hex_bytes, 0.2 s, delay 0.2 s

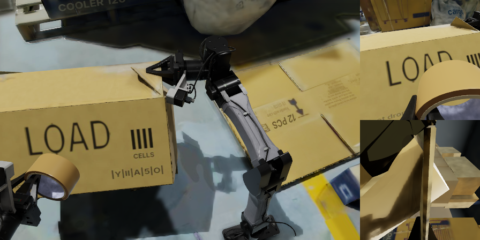R -80 566 506, -100 -2 -5, 2 -100 1, 4. L -309 547 198, 13 29 95, 99 2 -14, 13. Camera 1061, 0 85 52, 100 0 0

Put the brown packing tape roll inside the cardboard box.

7107048007F87FE7F7FFF800800800800800800FFF
